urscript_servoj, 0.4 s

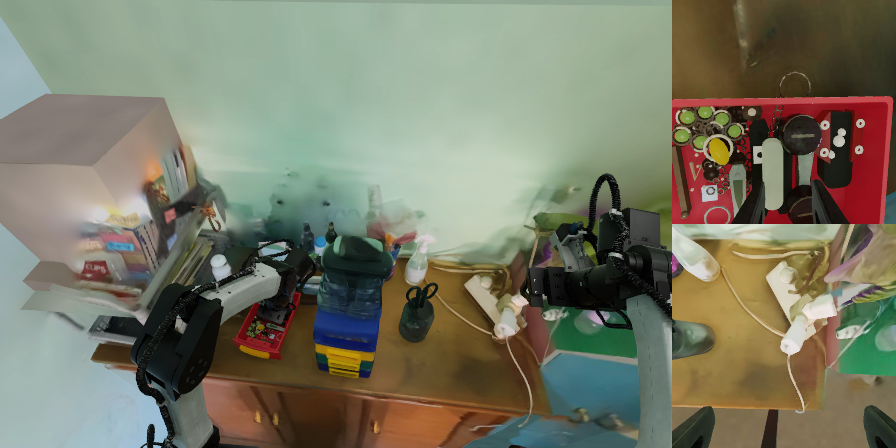R joints -13 77 98 -84 -5 -12, 275 -360 301, 46 -2 -89, -1 -100 1, 94. L joints -23 105 70 -49 -22 -102, 342 231 49, 23 30 -93, 96 -20 17, 30. Camera -88 29 831, 70 5 -71, 7 -100 0
servoj([-0.2305, 1.3511, 1.7190, -1.4647, -0.0903, -0.2012]) # right
rq_move(0) # right
servoj([-0.4000, 1.8324, 1.2209, -0.8607, -0.3761, -1.7775]) # left
rq_move(174) # left

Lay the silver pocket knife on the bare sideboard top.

servoj([-0.4005, 1.8334, 1.2225, -0.8702, -0.3765, -1.7747]) # left
rq_move(175) # left
